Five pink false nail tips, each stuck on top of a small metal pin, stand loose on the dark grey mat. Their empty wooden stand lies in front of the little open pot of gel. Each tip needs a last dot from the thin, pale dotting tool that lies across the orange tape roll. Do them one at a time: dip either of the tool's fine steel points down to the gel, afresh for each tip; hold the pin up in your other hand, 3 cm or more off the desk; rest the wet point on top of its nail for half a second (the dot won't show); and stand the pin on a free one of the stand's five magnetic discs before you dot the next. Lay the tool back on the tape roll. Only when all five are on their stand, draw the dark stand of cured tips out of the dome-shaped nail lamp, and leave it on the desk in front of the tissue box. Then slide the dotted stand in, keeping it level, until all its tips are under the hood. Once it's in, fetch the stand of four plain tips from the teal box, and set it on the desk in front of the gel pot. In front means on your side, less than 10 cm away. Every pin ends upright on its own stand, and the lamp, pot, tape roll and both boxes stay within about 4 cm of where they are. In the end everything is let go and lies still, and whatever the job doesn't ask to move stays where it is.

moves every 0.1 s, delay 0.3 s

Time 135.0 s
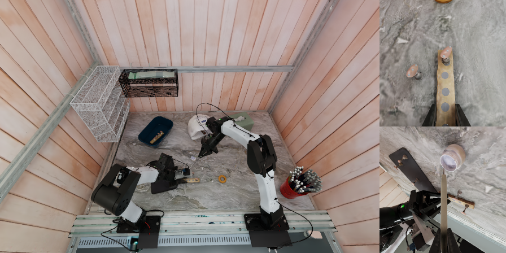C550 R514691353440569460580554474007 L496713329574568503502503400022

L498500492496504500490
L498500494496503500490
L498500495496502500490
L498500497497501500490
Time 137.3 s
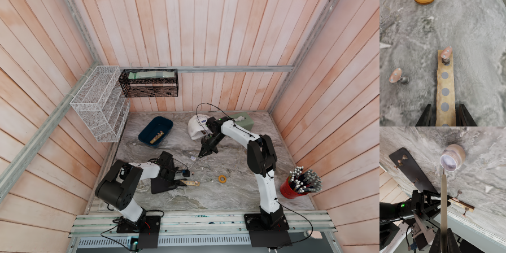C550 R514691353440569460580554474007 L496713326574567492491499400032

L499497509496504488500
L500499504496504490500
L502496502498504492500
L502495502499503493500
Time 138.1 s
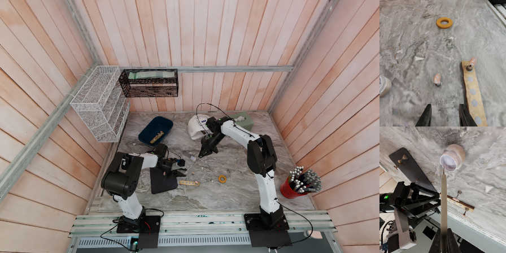C550 R514691353440569460580554474007 L496706337585552491489501401032

L500498502498502495500
L500499498498502497500
L501499495498501498500
L500499495
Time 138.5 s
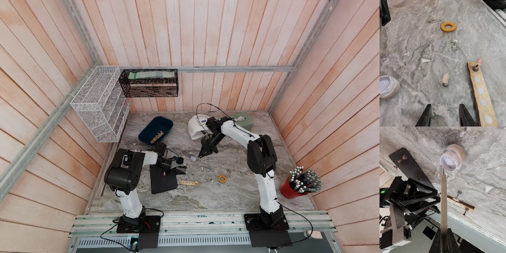C550 R514691353440569460580554474007 L495706341588547491488502401032

L500500495
L500501495
L500501495
L500501496
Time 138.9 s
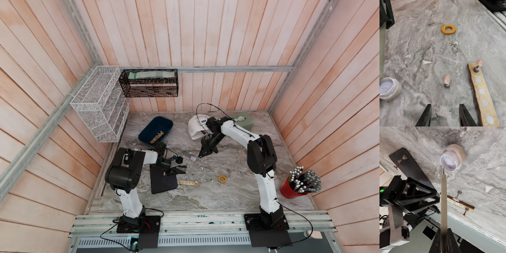C550 R514691353440569460580554474007 L495706341589545490488503401032

L500502496
L499502496
L499502497
L500501498
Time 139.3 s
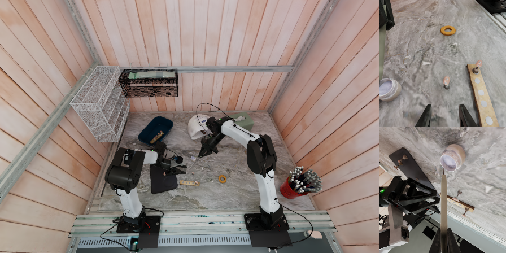C550 R514691353440569460580554474007 L496705341589545490488502401032

hold
hold
hold
R500505500 L507507499
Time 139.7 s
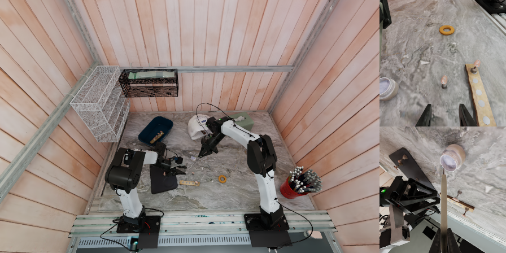C550 R514691353440569460580554474007 L495706340589545489488501401032

R500509501 L514512498
R500508501 L512512499
R499508502 L515511502
R499509502 L515509506
R500510501 L515510506503500500500
R500509501 L515510505
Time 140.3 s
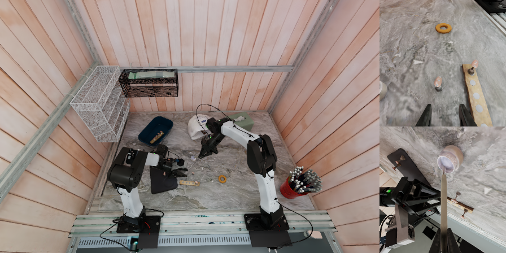C550 R514692353440569460580554474007 L497709338589544488487498401032

R500509501 L511508506503499501500
R500507501 L511506506503499501500
R500506501 L510505505503499502500
R500505501 L511506506503499502500
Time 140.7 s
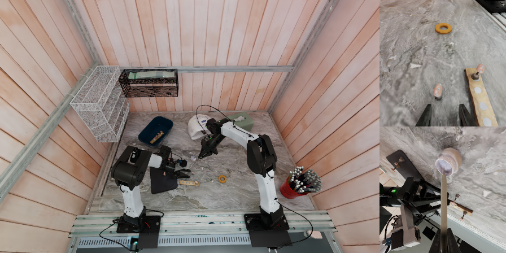C550 R514694353440569460580555475007 L502712337589543487486498401032

R500505501 L511506505503498502500
R500505501 L508506506503498502500
R500505501 L505505506503498503500
R500505501 L503504508504498503500
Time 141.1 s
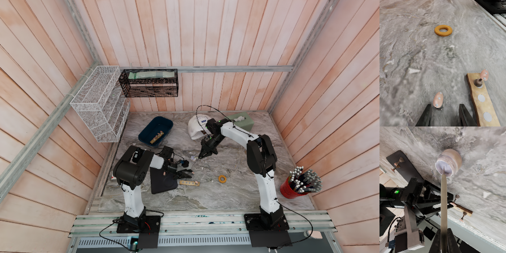C550 R514694353440569460580555475007 L504712337589543486486498401032

R500504501 L502504507504498502500
R500502501 L502503506504499502500
L502503506503499502500
L502503504502499502500
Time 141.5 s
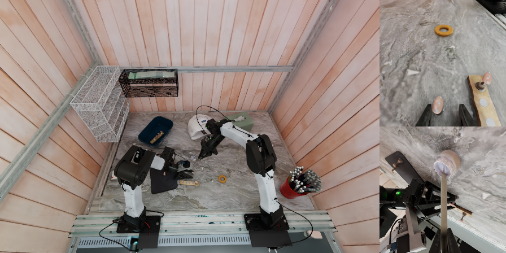C550 R514695353440569460580554474007 L505713337589543487487498401032

L501502504
L501500504
L500500503
L500499502
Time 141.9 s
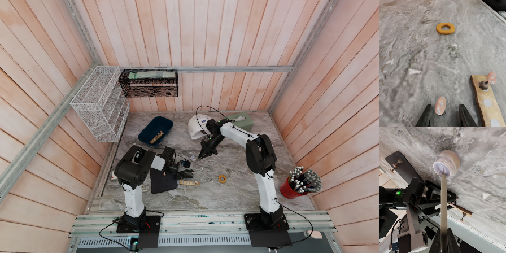C550 R514695353440569460580555474007 L505714338589545489487499401032

L501499501
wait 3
R501500500 L500499501501500500469
R501498500 L500499501501500500469
R501495500 L500499501501500500487
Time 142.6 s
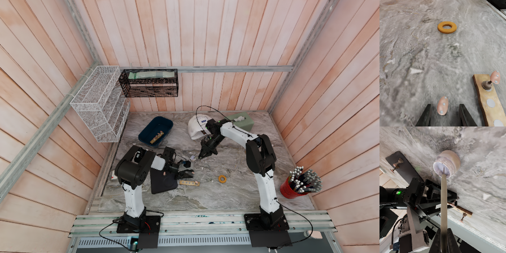C550 R514695353439569460579555474007 L505714338589545489488500401032

R500491500 L500499501501500500491
R500482500 L500498501501500500491
R500473499 L500497501500500500491
R501464491500500502494 L500492500
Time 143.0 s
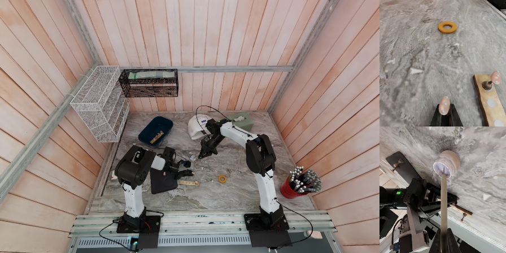C550 R514695354440569460580555475007 L506714338589545489488500401010

R502459482 L500488500
R505463467501500504494 L500477497
R506463456504500506494 L499466495500501500491
R504467456505500507494 L500464495
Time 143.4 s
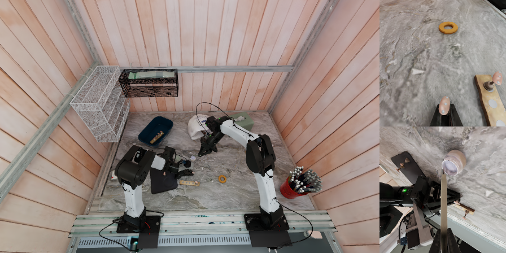C550 R514691355441570460580554475007 L506714339588545489488500401010

R499470459507500509494 L498473482500507500491
R497475461508500510494 L496485467498512500491
R498480464506501510494 L494493462497513500491
R497477462507501511494 L495493463498513499491
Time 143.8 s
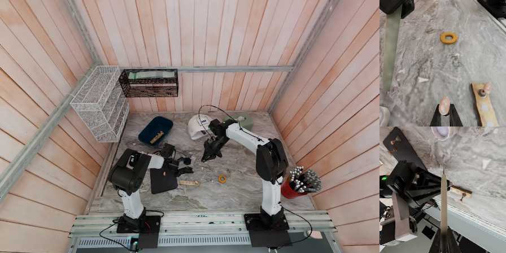C550 R517685343440570461580555476007 L506705339589545490488502401010

R497476462508501512494 L496492468499512498491
R497477464507500512494 L497492472499510497491
R495479467506500511494 L498491479499507497491
R493482473505500510494 L499490485499505496491
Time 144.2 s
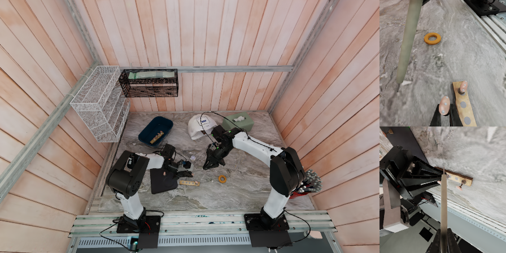C550 R519683329438570464578559479007 L505705331585548480477500403010

R493487475504500509494 L500490489499504496491
R494487478503501508494 L500490490499503496491
R494487484503501508494 L500490491498502496491
R493489488503501507494 L501490492498502496491
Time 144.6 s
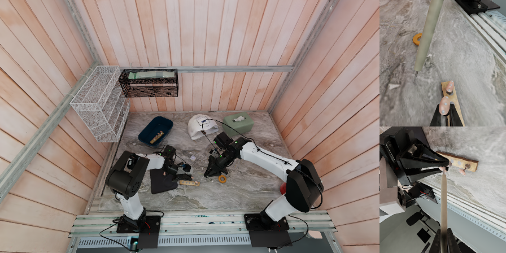C550 R519682320435568467575563482007 L504705328584548476472501404010

R492491491503500507494 L501492493499502497491
R492494491502500506494 L500495495
R492494492502500505494 L500498496
R492494492503500505494 L499500498
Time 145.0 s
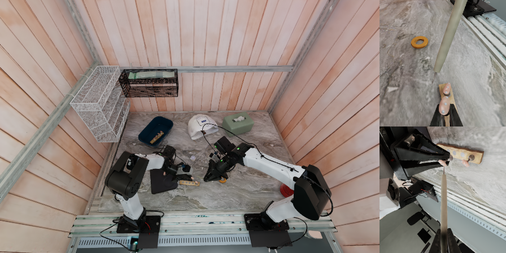C550 R518682317433567468574565481007 L504704327585546475471501404010

R493493493503500505494
R495493494503500505494
R497491496503500505494
R498489497503500505494
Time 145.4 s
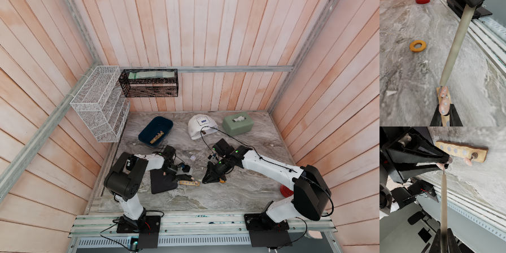C550 R516684315433566468573565481007 L504702326585545474470501405010

R498489496503500505494
R498489496503500505494
R498489496503499505494
R498490497503499504494
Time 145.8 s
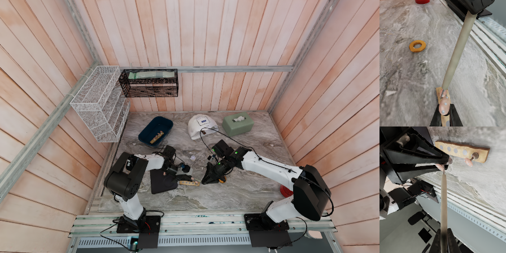C550 R516684315432566468573566481007 L504703326585545473470501405010

R498493498502499503494
R499497498
hold
hold
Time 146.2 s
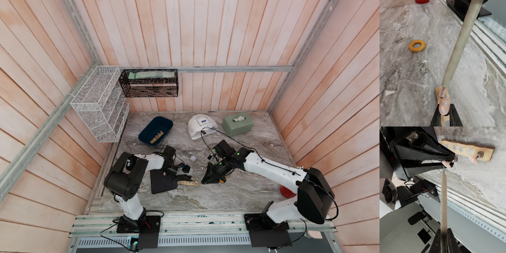C550 R516681314430565470571569483007 L504703325585545473470501405010

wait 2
R499502499
R497505498
R497508499
R496509500
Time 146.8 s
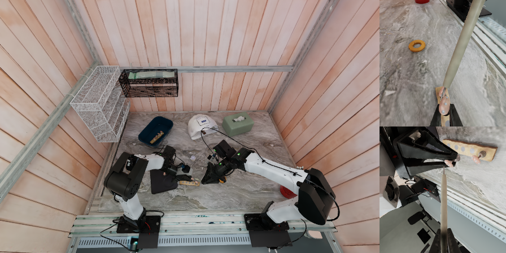C550 R515681314430564470570569483007 L504703325585545473470501405010

R497507501
R498508502
R498510502
R499510502
